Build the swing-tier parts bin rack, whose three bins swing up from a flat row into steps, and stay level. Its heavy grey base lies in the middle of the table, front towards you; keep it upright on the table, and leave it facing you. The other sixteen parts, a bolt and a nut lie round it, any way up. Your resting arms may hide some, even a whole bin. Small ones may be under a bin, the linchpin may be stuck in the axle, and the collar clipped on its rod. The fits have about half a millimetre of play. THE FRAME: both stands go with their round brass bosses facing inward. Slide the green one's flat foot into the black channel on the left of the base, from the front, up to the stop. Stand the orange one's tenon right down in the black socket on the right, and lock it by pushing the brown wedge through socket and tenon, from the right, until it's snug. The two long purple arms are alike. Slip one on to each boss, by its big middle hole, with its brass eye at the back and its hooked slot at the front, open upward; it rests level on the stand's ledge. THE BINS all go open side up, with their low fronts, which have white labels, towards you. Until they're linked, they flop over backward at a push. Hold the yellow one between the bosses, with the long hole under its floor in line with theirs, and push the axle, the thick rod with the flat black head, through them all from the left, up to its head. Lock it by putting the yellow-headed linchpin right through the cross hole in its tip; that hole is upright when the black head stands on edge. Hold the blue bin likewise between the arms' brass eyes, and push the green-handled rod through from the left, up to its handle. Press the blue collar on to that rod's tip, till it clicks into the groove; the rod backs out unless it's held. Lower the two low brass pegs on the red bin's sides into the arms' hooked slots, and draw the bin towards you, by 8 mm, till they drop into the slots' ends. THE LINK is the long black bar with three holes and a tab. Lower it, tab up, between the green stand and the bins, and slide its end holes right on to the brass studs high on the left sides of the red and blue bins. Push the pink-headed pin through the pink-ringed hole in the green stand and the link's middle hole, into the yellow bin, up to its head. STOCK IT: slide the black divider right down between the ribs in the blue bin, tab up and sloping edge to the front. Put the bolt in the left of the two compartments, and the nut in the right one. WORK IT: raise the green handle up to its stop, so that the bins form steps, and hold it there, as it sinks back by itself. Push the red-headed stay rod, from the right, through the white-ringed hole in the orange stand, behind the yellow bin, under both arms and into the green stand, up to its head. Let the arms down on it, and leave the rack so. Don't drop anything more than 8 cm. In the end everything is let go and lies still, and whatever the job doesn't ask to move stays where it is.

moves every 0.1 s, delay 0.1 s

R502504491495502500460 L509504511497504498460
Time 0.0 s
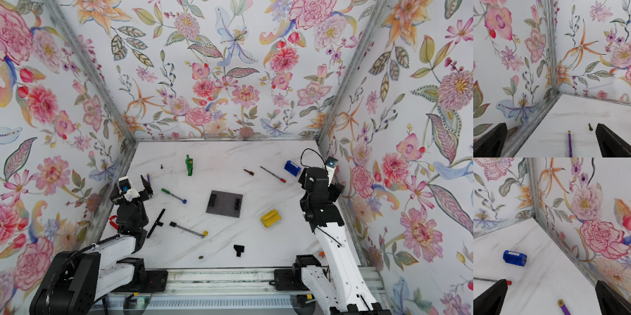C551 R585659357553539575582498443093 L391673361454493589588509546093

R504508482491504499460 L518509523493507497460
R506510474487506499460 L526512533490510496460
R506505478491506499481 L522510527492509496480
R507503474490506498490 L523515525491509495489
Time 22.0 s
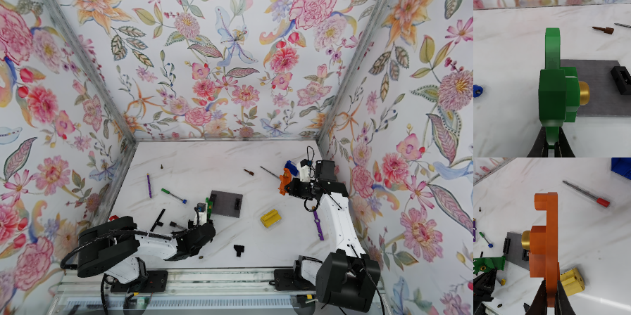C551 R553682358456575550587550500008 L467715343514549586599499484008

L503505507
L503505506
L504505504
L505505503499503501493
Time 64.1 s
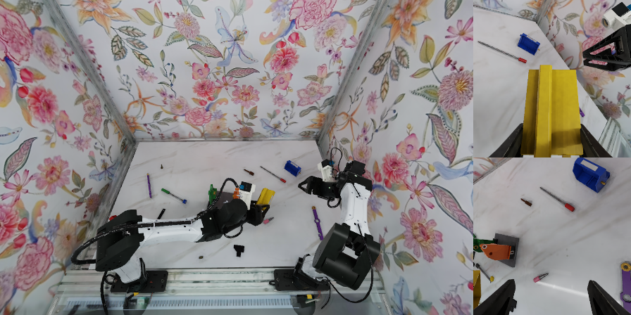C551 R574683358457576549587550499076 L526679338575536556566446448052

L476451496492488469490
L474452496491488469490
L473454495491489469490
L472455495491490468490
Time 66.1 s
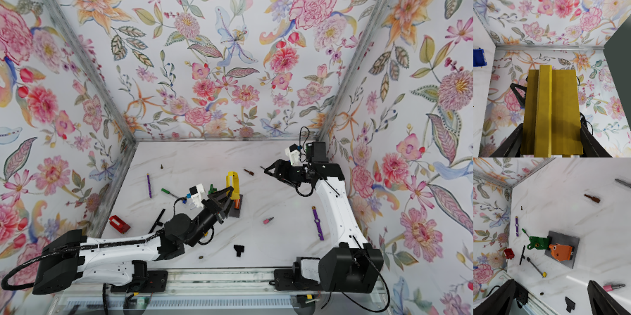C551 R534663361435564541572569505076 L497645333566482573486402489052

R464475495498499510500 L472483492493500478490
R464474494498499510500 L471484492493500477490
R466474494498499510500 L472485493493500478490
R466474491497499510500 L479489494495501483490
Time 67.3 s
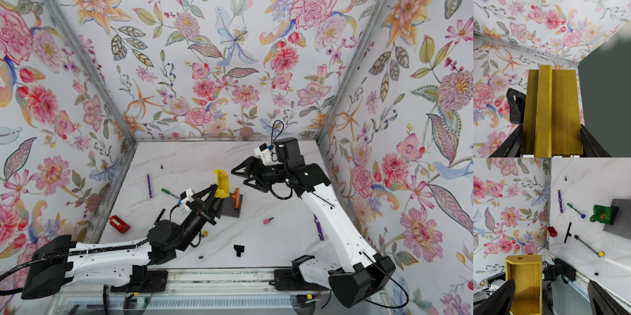C551 R502644345416550523551586501076 L487639331559471576459409497052

R486485494499499505500 L493500496
R488485495500500505500 L493500496
R489487497501500504500 L493500496
R490490498501500504500 L493499496
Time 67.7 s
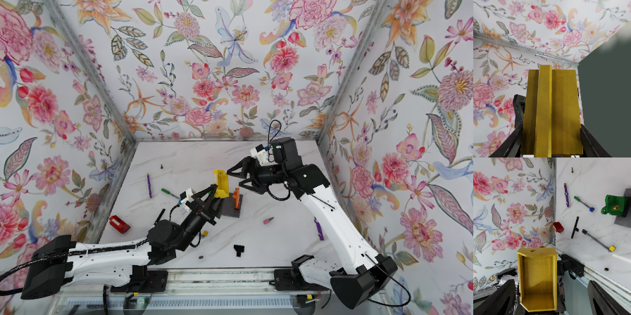C551 R499641341414547519548588499076 L487639331559471576458409497052

R491490500502500503500 L494499496
R492490500502500503500 L495499497
R492489500502500503500 L497501498
R492490501502500503500 L497501498
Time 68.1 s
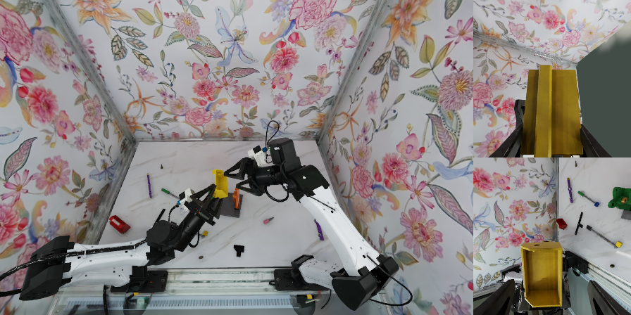C551 R497640339413546517547588497076 L486638331558470575457410497052

R494491502503501503500 L497501498
R496493504503501502500 L497501498
R497494505504501502500 L497501498
R497495506504501501500 L497501498
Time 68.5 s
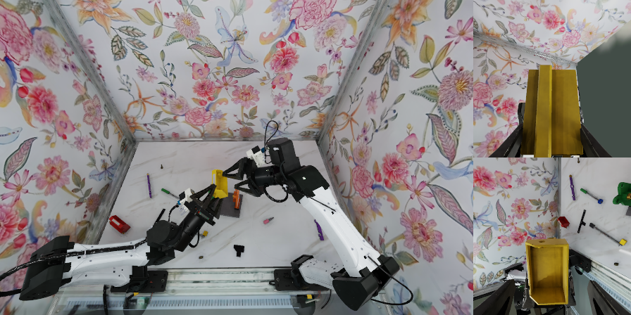C551 R495638338412545516545589496076 L486638331558470575457410497052

R497495506504501501500 L497501498
R497495506504501501500 L498501498
R497495506504501501500 L499501498
R497496506504501501500
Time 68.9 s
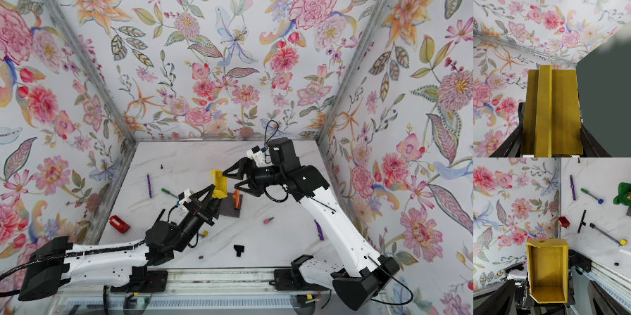C551 R495638338412545516545589496076 L486638331558470575457410498052

R498496506503501501500
R499498506503501501500
R499499505
R499500505
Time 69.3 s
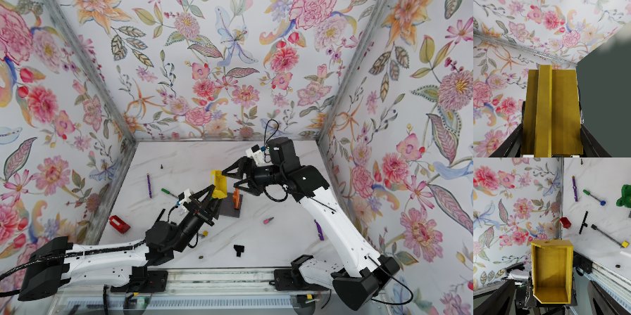C551 R495637338412544516544590498076 L486638331558470575457410498052

R499501504
R500501504
R500501504
R500502504
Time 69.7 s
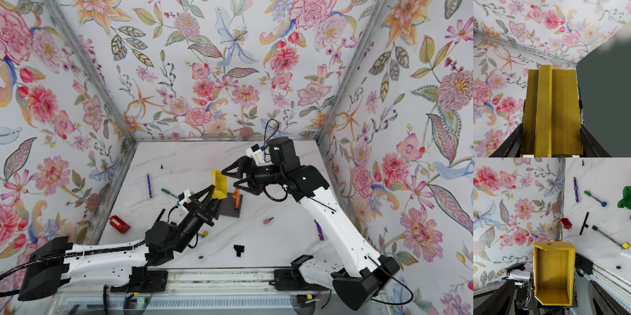C551 R495637338411543517544590499076 L486638330559470575457410498052

R500502504
R500502504
R500502504
R500502504
R500502503
R500503503
R500503502
R500504502
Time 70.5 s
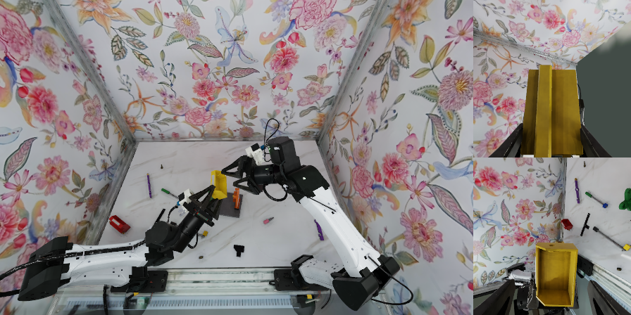C551 R495636339411542517543590500076 L486638330559470575457410498052

R501504502
R496506503
R492507503
R489509505
R488512507498502499500
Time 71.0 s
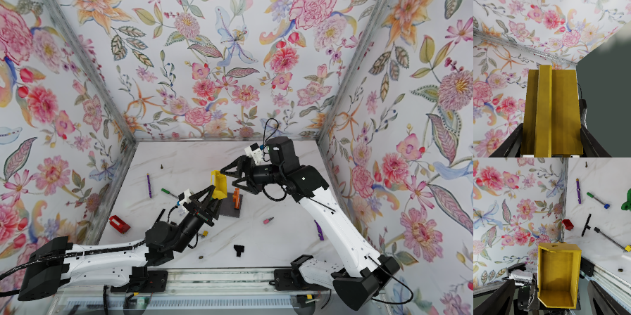C551 R493636338411542517543590501076 L486638330559470575457410498052

R487515509497502499500
R486516509497502499500
R487514508498502499500
R491511507
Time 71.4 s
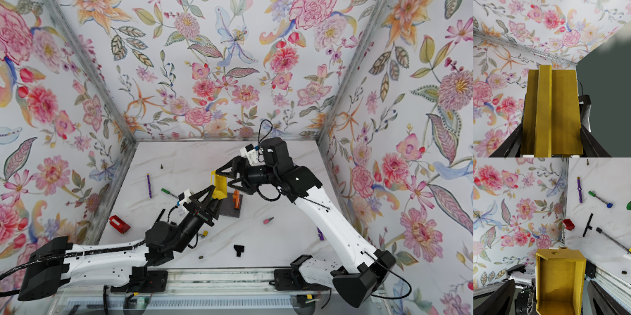C551 R489638339411542517542591500076 L486638330559470575457410498052

R493510507
R492510507
R491512506
R490514506498502498500
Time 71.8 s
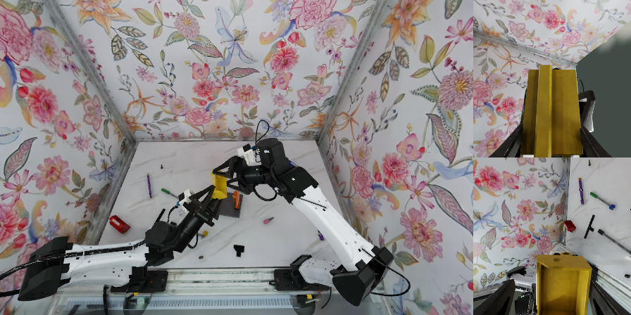C551 R487638340410541517542591501076 L486638330559470575457410498052

R491513506498502498500
R494512506499502498500
R497510506
R498510505
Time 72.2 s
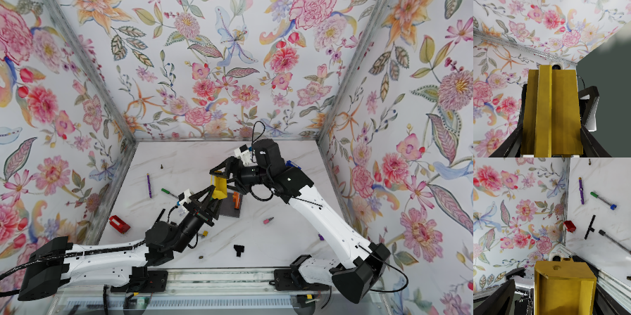C551 R485639340410541517542591500077 L486639330559470575457410498052

R498509504
R499510504
R499510503498501498500
R499510503498501498500
R498510503498501498500
R499510503498501498500
R499510503
R499510503
R499510503
R498510503
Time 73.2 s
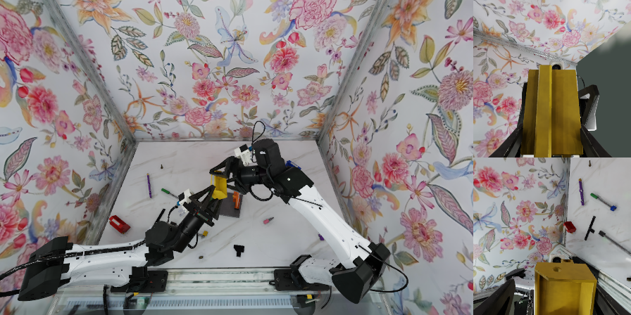C551 R485639341411541518542591500077 L486639330559470575457410498052

R499509503
R499506502
R499503501
R499502501
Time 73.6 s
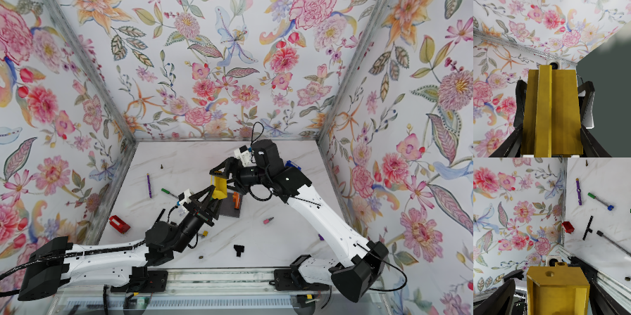C551 R485641341411542518543590499077 L486639330559470575457410498052

R499502501
R499502501
R499502501
R499502501
R500502500
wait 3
R500500500500500500460
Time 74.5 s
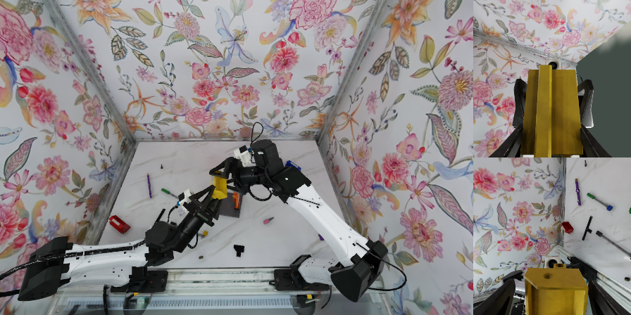C551 R485642342411543518543590499077 L486639330559470575457410498052

R500500500500500500460
R500500500500500500460
R500500500500500500460
R500500500500500500460
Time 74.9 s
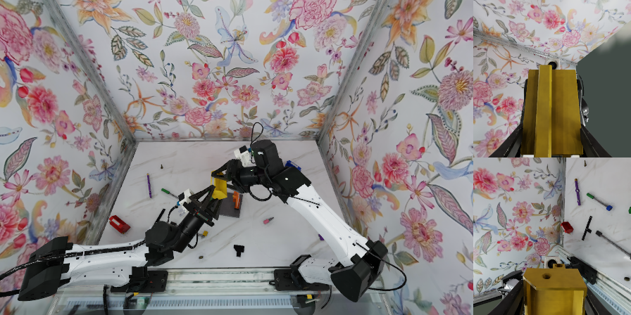C551 R485642342411543518543590498052 L486638330559470575457410498052

R500500500500500500460
hold
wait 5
L500500500500500500521
L500500500500500500521
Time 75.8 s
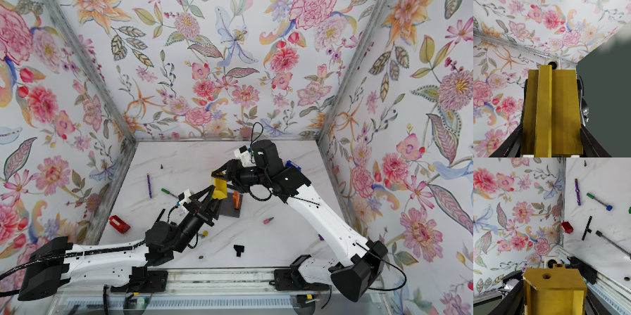C551 R485642342411543518543590498052 L486638330559470575457410498053

L500500500500500500519
hold
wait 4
R505509510502503496490 L498501498
R510519521504506493490 L497501495
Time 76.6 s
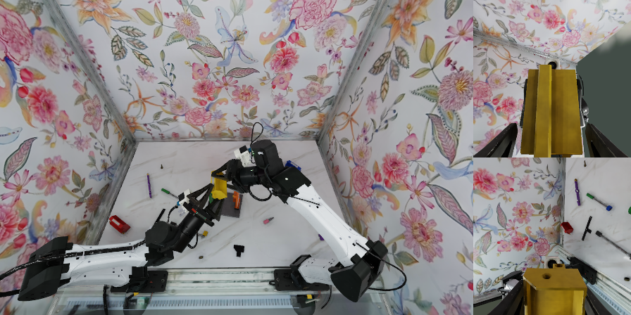C551 R485642342412543518544590498053 L486638330559470575456410498072

R515528530506508489490 L496502493
R513525526505507490490 L496502495
R519526531507509488490 L493500493
R523531534508510486490 L489495491502499497500
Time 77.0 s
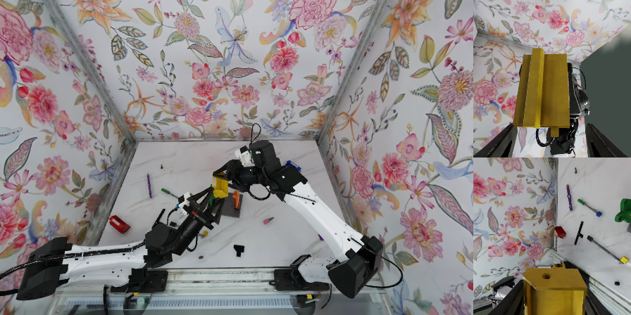C551 R486647346415548522549587499053 L486641329560472575459409500072

R527536537508510484490 L487496488502499497500
R519525525506506488490 L491500493
R520523523506506487490 L491504494502497502500
R523524523507506486490 L490506495502497504500
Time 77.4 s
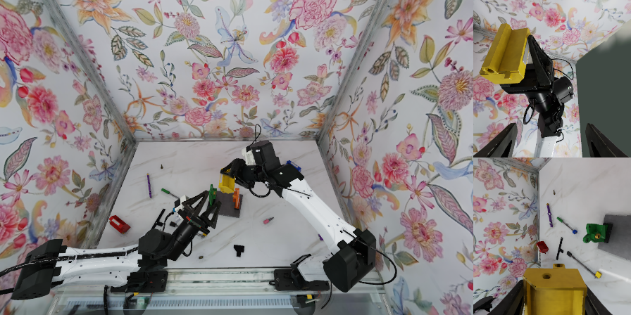C551 R492656355424556532559581498053 L483640325560470574456410499072

R528530526506507484490 L487509492503497506500
R532536527505507482490 L491508501504495510500
R533536526505506481490 L496510510505493515500
R534534524505506480490 L501512518506492518500
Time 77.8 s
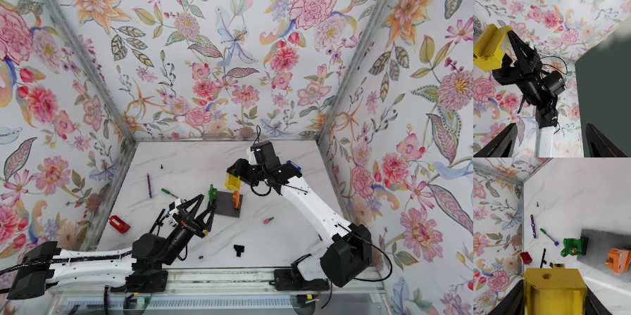C551 R499665363435564541570571498053 L479641323559470575459409496072

R536533522504505480490 L503512521506493520500
R538533520503504479490 L505510521507494521500
R539533518502504480490 L508508519507496521500
R540533515501504479490 L508507519507497521500
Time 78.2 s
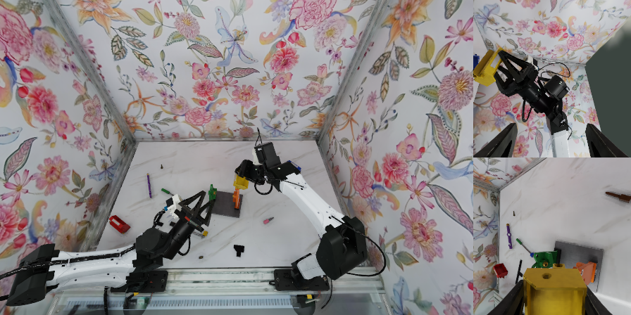C551 R508674370449573546581559497053 L478645329557476578475404489072

R541533513501503479490 L506508520506498521500
R540531512500503479490 L505508519505498520500
R542532510499502478490 L505509520505498521500
R544531509498502478490 L504511521505499522500
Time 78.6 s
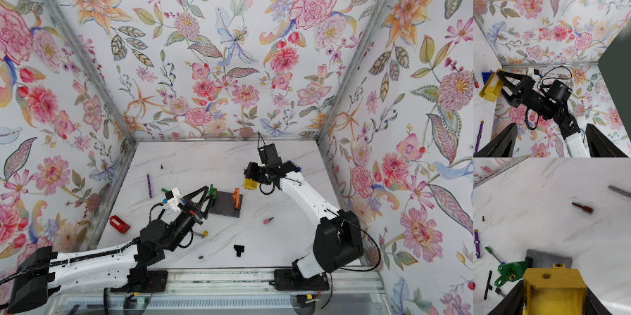C551 R518683375465580549590543495053 L478648335557483580493401484072

R543530506498502479490 L503511521504499521500
R545529504497502478490 L501511521503499522500
R546529502496501477490 L500512521503499522500
R544526501495501479490 L499511521503499521500
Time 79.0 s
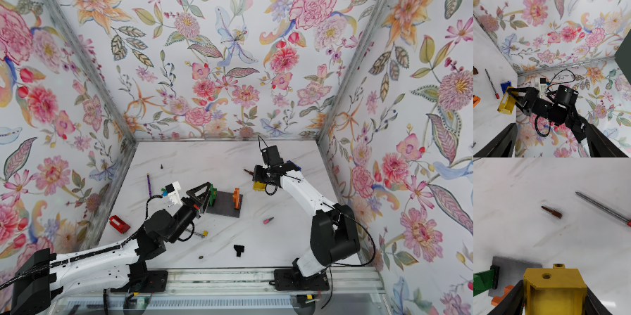C551 R529691377481585549596525493053 L477651341557492582512402482072

R546527498494500478490 L496514522502499522500
R547527496493500478490 L494515523501500523500
R544524494493500479490 L494513521501500521500
R545524492491499479490 L492515521500501522500
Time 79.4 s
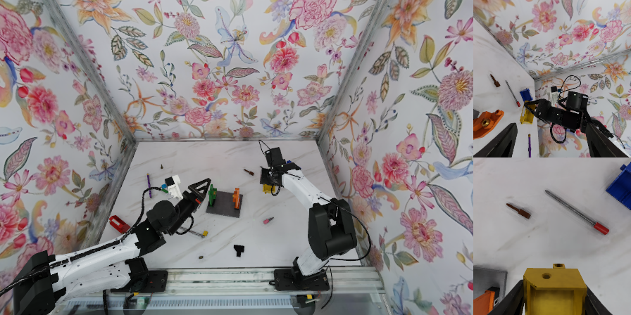C551 R541699379498589546599507492053 L474656348555503584531407482072

R547524490490499478490 L490517521499501523500
R543521490490499480490 L490515520499501521500
R545522486489499479490 L487516520498502521500
R547521485488498478490 L483519520497503523500
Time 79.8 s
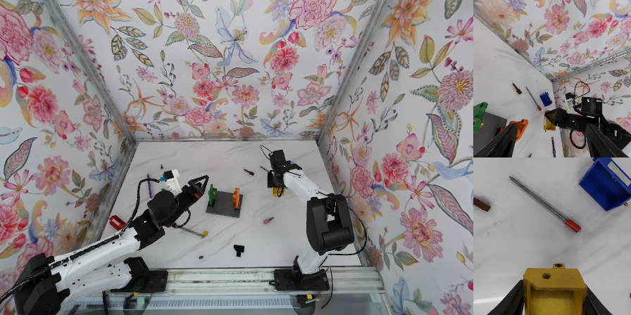C551 R552705378513590541599489492053 L469661354552514584549414485072

R542518485488498481490 L484516518497502520500
R539524485488498482490 L482516516496503520500
R535531485489498484490 L481518515494504520500
R532534485489498485490 L478517515494504519500
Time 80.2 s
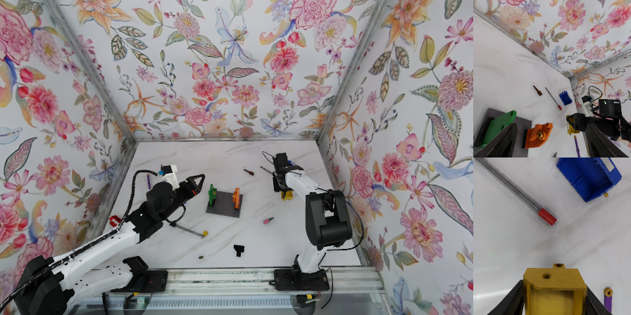C551 R562711375527590534596473496053 L463666359548528583564424488072

R524522490493499489490 L474519513492505519500
R516508497497500492490 L470522511491506520500
R511498500499500495490 L473519509491506518500
R509498499499501496490 L471519505490507516500
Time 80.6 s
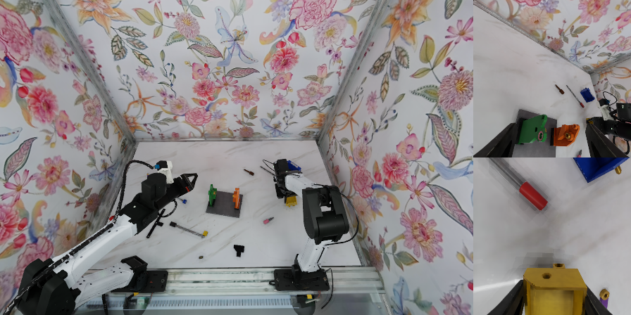C551 R567718373534590528594465500053 L452672364543542580576435494072

R509499497498501497490 L469519501488509515500
R508499497498501497490 L467518500488508514500
R508499496498501497490 L466517496487509512500
R508499496498501497490 L466516490486511510500
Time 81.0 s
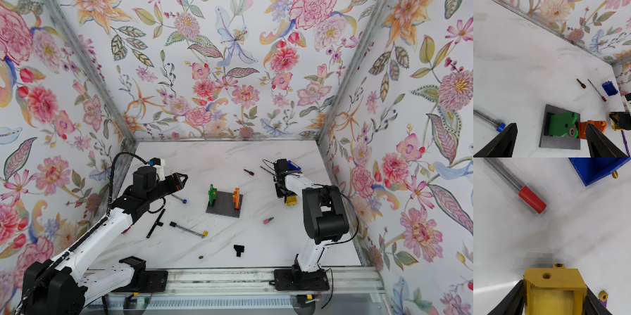C551 R567718373534589529593464500053 L442676365539555574583444498072

R508499496497501497490 L465515488485510508500
R508499495497501497490 L476511489488510506500
R508499495497501497490 L483507486490510503500
R509499495497501497490 L486504485491509501500
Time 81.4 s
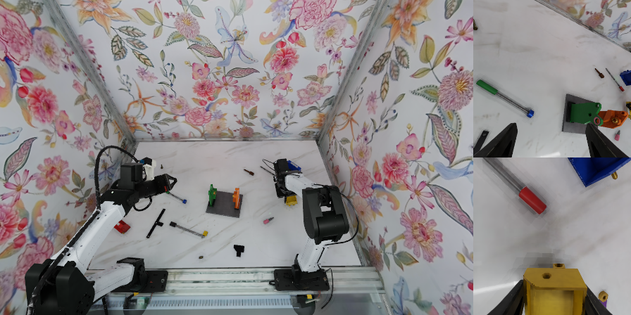C551 R567718374534589529593464500053 L430680363536567565587451501072

R509499495497501497490 L484501487492507499500
R508499495497501497490 L486499490494506499500
R508499495497501497490 L490500491495506498500
R508499495497501497490 L493500492495506498500
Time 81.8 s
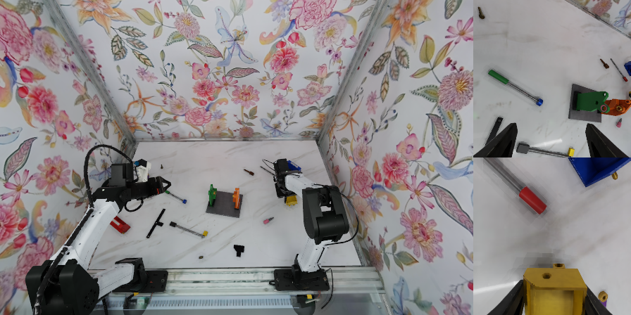C551 R567718374534589529593464500053 L424682359539572557587451501072

R508499495497501497490 L494499494496505498500
R508499495497502497490 L494497496497504498500
R508499495497502497490 L493497496497504498500
R508500495498501497490 L493497496497504499500
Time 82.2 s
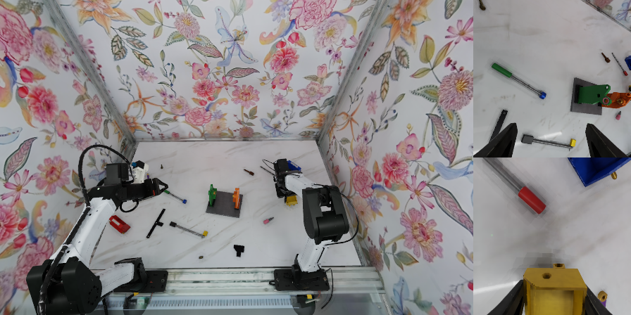C551 R567718373535589529593464500053 L421682356542574553587450501072

R507500496498501498490 L495497498498503499500
R507500496498501498490 L498498499499503499500
R506500496498501498490 L499498500
R506500496498501498490 L499497502
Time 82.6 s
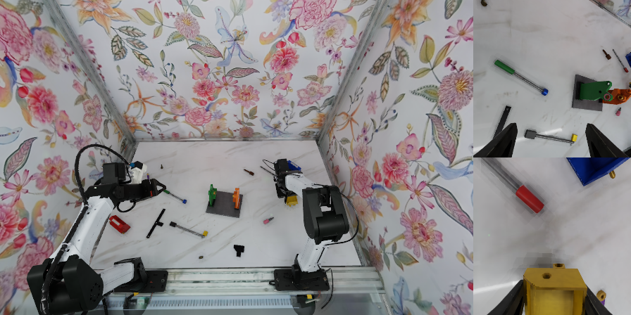C551 R568718373535589529593463500053 L420682355542575551587450500072

R506500496498501498490 L499497502
R506500496498501498490 L499497502
R506500496498501498490 L499497503
R506500496498501498490 L499497503
R505500496 L499497503
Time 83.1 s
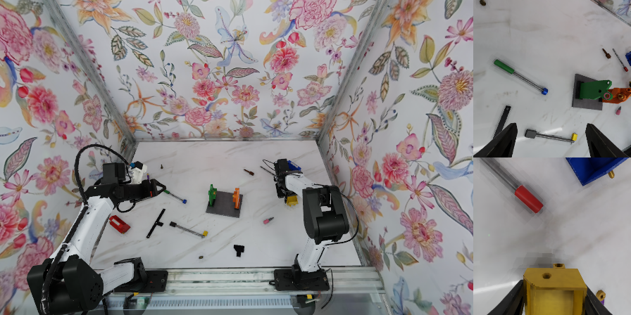C551 R568718373536589529593463499053 L420682355543575551587450500072

R503500496 L499497503
R501500497 L499497503
L499497502
L499498501
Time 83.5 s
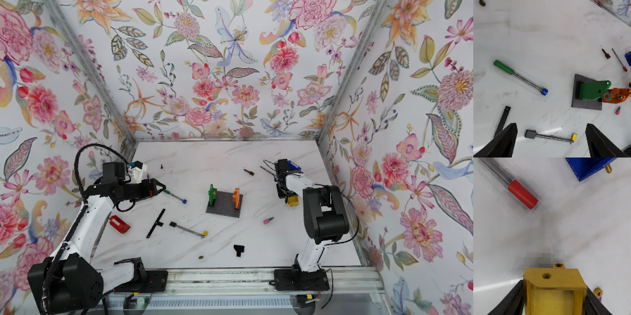C551 R569718372537589527592462499053 L420682355543574551587450499072

hold
hold
hold
hold
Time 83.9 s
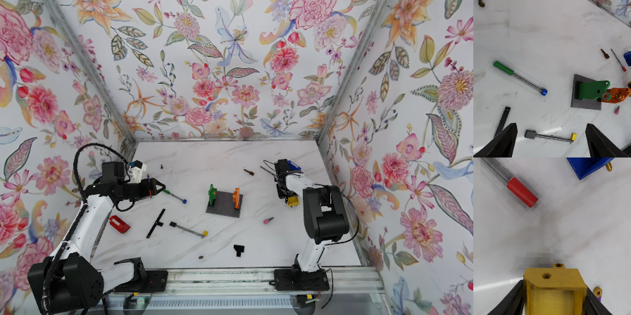C551 R569718372537589527592462500053 L420681356544574551586450499072

R500503501
R500506501
R499508502502499501490
R499511502
R499513501
R499513502502500501490
R499510502
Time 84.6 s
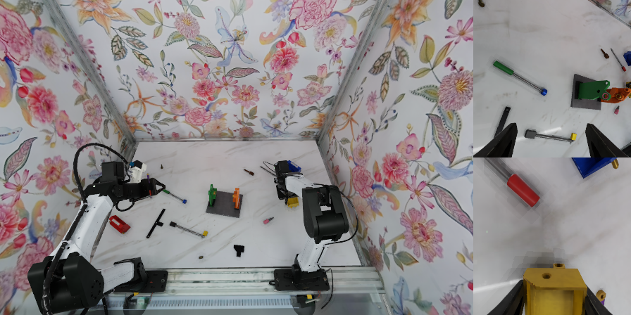C551 R569720372537589528592462500053 L420681356544574551586449499072

R499506502
R499504502
R499504501
R500504500
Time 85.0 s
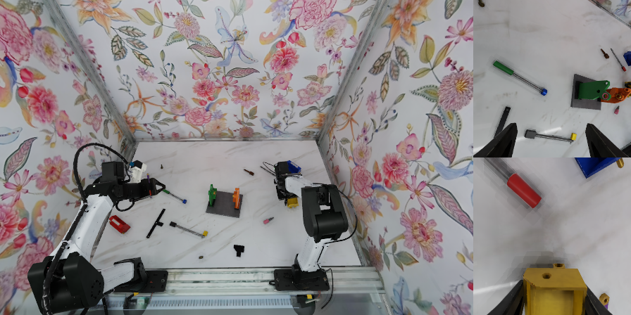C551 R569721373537588529592462500053 L420681356544574551586449499072

R500504500
R500504500
R499504500
R499504500
R499504500
R499504500
R499504500
R499504499
R499503499
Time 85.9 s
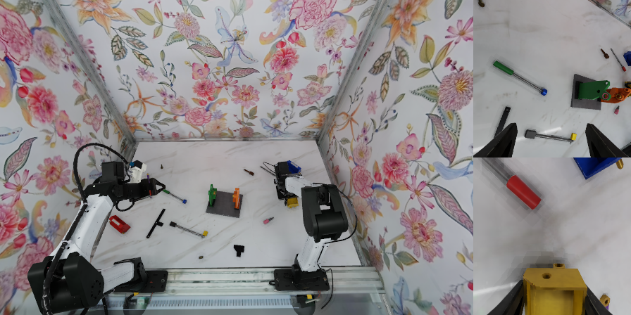C551 R569722373537588529592462499053 L420681356544574551586449499072

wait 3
R499499500
R499498500
R500498500500500500515
R500498500500500500515
